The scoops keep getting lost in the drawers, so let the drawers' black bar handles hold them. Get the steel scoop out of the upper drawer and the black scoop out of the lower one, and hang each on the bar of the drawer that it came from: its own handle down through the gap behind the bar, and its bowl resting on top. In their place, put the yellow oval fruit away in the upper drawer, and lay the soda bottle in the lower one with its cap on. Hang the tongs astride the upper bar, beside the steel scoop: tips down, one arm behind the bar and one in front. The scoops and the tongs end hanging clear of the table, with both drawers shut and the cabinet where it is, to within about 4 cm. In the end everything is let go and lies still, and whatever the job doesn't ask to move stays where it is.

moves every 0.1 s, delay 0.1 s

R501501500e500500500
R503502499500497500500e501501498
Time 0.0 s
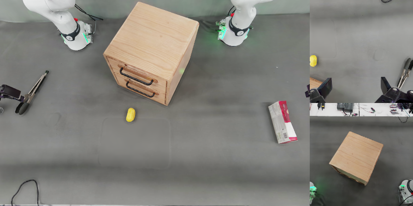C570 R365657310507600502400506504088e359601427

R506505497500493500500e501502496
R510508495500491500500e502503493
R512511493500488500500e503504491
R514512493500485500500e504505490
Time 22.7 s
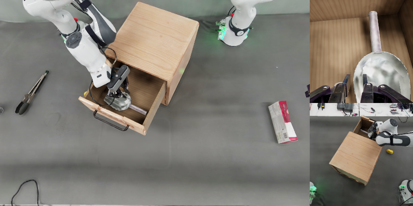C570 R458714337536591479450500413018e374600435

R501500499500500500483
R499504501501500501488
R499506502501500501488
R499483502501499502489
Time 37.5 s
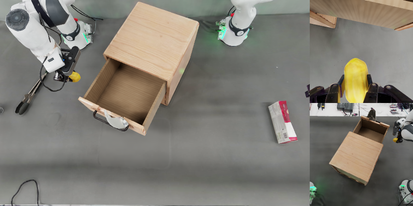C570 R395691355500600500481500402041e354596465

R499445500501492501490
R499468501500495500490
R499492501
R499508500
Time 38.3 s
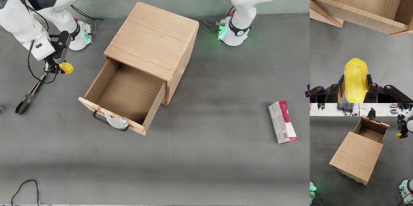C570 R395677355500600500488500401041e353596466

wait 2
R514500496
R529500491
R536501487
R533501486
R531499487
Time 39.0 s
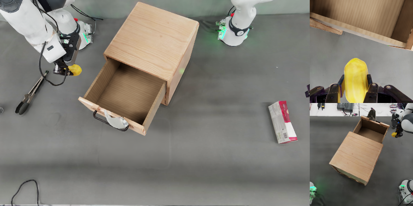C570 R407678351500600500489500401041e357596460

R532499489
R533501489
R532501487
R532499487
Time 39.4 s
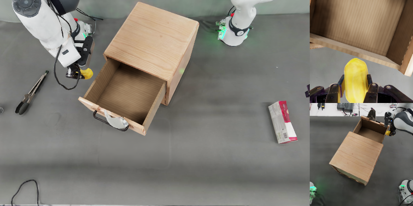C570 R421677346500600500489500401041e362596451

R532500488
R532500489
R532500488
R531505488
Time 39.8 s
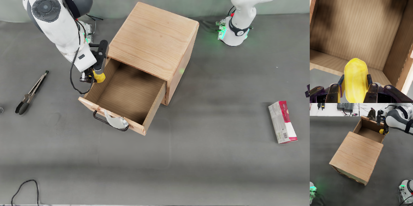C570 R435678342501600500489500401041e368598442

R530510488
R527512489
R518521491
R508530495
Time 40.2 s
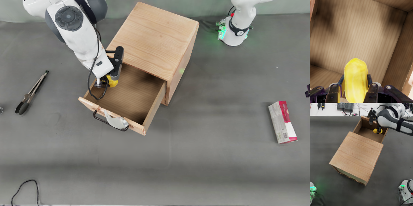C570 R446683339500600500489501401041e373600435

R504534496
R504533497
R502533498
R500534499
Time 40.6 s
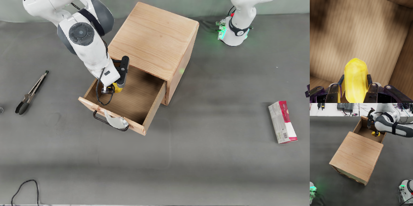C570 R447697338500600501489501401041e375602431

R500535498
R500534498
R500532498
R500523498
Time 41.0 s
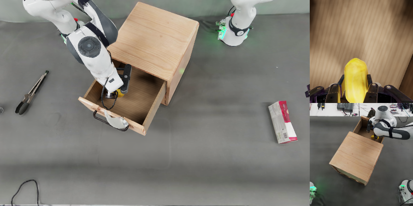C570 R447712338500600501488501401041e377603428

R500513498
R499505499
R500502499
R500501499500501501519
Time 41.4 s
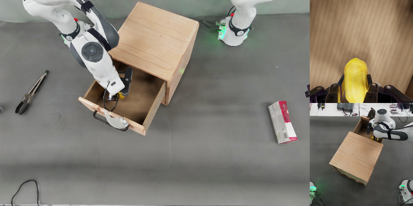C570 R447715338500600500488500401041e378604427

R500501499500501501519
R500501499500500500519
R500500498500500500512
R500481499
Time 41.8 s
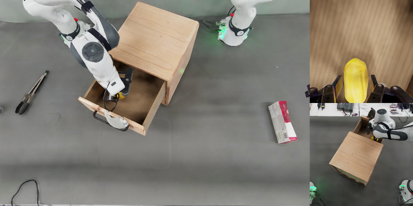C570 R447715338500600500488500401061e377604428

R500461501
R494449501503503497460
R488453499507505495460
R482461492509506493460
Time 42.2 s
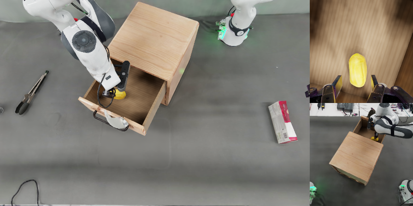C570 R444697338504600504484504401048e374602430

R482460491510507492460
R483458493510507492461
R482458493510506492471
R491476496505503495480
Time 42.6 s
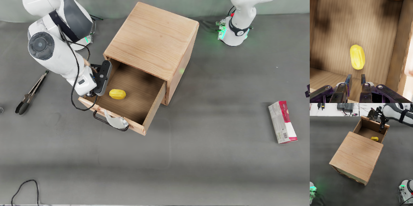C570 R436679334516597517475520405012e371602429

R499495499502501499489
R505505503
R502502500
R498498499
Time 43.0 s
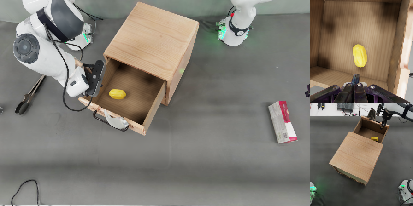C570 R436678333517597518474522406001e371602428

hold
hold
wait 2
R493501488504504496500
R486501477509507492500
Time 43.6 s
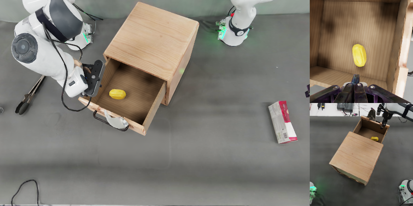C570 R436678333519596519472524407001e371603425

R481501467512509489500
R484501469512508490500
R488499473511508490500
R486498473511508490500
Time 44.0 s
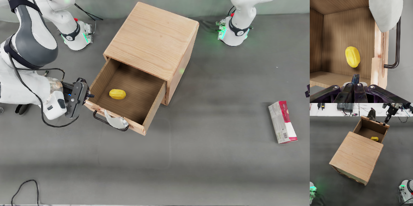C570 R428679320536588531465544417001e369610413

R484505472509507492500
R486510473506505495500
R494519483503502498500
R496524492
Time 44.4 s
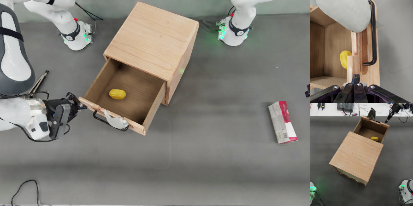C570 R422684310546581536463555425001e367617403

R504520509
R510514520
R515503530
R516500532
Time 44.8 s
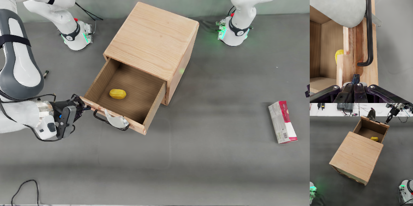C570 R425690317545581536463554424000e368615406

R516501532
R515501531
R516501531
R516501531
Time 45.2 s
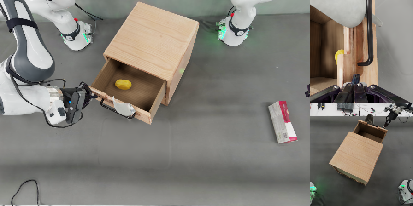C570 R431690330545581537464554424001e368607417

R515501531
R515501531
R515500531
R516500531
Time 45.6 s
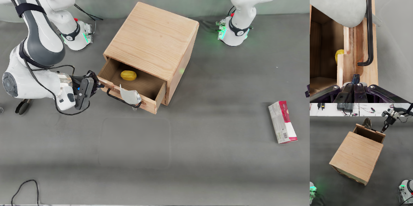C570 R437690342545581537464554424001e367602427

R516500531
R516500531
R515500530
R513500525
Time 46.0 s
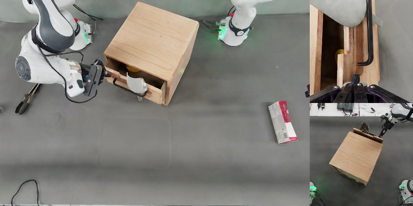C570 R443690355545581537464554424001e366599435

R510500518
R508500514
R507500513
R507500512
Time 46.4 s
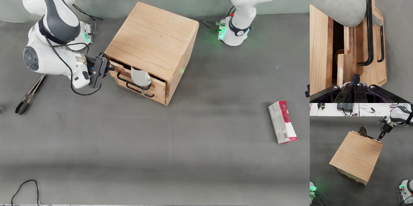C570 R446690361546581537464554424001e366598440

R506500510
R504500507
R504500507
R505500507
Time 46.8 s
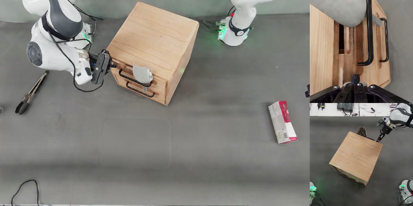C570 R448690365546581536463554424001e365597442

R505500508
R504500507
R503500505
R503500504
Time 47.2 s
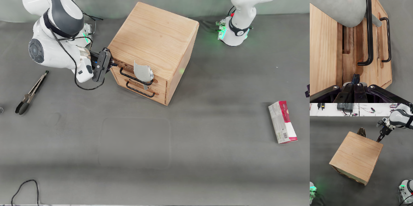C570 R448690366546581536463554424001e365597444

R503500504
R503500504
R503500504
R503500504
R503500504
R503500504
R495502492501500499526
R487503479501500499526
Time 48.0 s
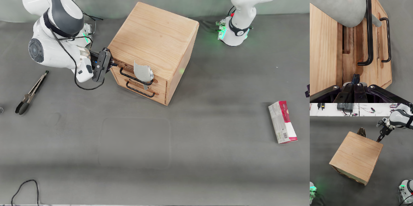C570 R448690366546581536463554424004e365597442

R483504470501500499523
R492513472501500499514
R503522478501500498506
R505525481
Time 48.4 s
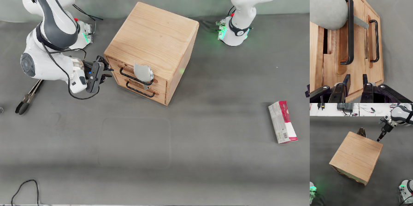C570 R444695355547580537464556425027e367599434

R508525483501502497500
R512525487501502497500
R514528490501502497500
R517529492501501497500
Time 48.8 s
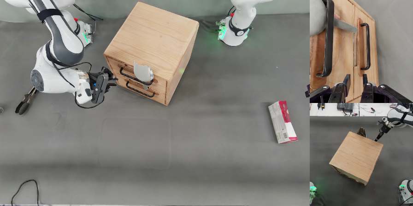C570 R448707350551578537464558427027e370603425

R518527494501501497500
R518526496501501497500
R519528499
R520527501500502498500
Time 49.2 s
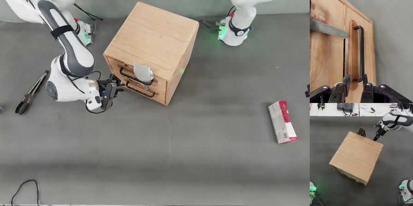C570 R455719349554575538466561428027e374607418

R520524502
R518523506
R517523508
R514518507
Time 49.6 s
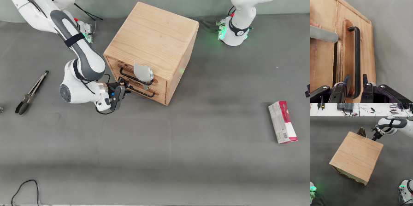C570 R462729352555575537465561429027e377611414

R510512504
R504503500500500499474
R501501499500500499474
R500500499501500499477
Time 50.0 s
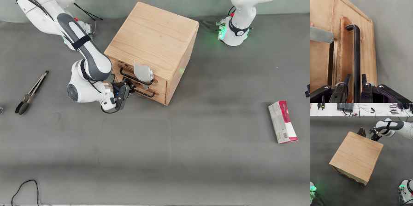C570 R465732353555575537466561429015e379612413

R501499499501500499486
R494499486501500499486
R488500472500500500486
R485500466
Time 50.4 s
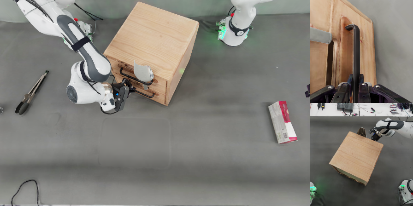C570 R463732349556574538466562429014e378613411

R485500467
R486500470
R487500470
R486500468
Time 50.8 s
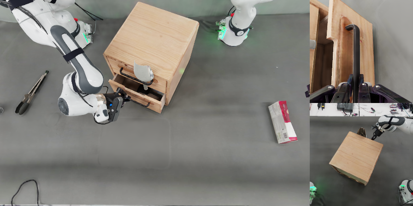C570 R456732336556574537466561429014e377618405

R486500468
R487500470
R486500469
R486500469
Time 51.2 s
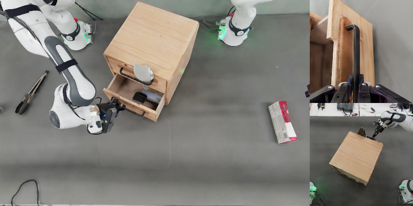C570 R451732324556574537466561429014e376624398

R487500470
R486500469
R486501468
R487501470
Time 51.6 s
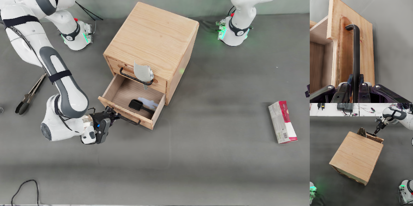C570 R445732312556574537466561429014e375632392

R486501469
R486501468
R487501469
R493501483
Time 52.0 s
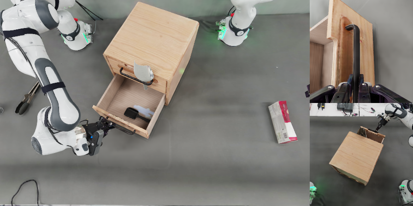C570 R439732300556574537466562429014e373641386

R500501496
R502501501500500500514
R502501501500500500513
R494490495500500500513
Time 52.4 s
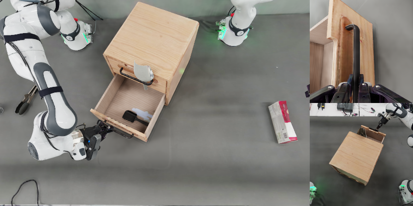C570 R438732299556574538466562429022e372644384

R484479489500501500505
R488465498496501500500
R500462512491502500500
R517474528488502500500
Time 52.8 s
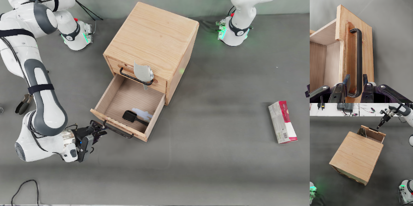C570 R435719298557576532465557426027e371636389

R519488532488503500500
R515499527489503500500
R513503526488503499500
R514505529487503499500
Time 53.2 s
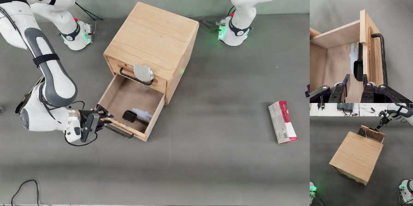C570 R443715310558580517463544418027e372617405

R511512529487504500500
R511516526488503500500
R511518524489503499500
R509520521490503499500
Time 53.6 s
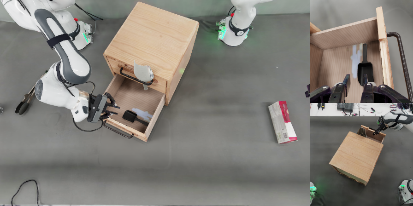C570 R448721321559581500460529413027e372608416

R506512513493502500500
R505509508496501500500
R503510505496501499500
R502515507496501499500
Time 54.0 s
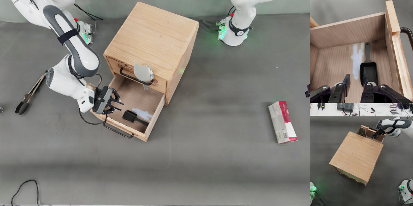C570 R450727326559581492458522412027e374607419

R504512506
R503507503498500500500
R502506502
R502507503498501500500
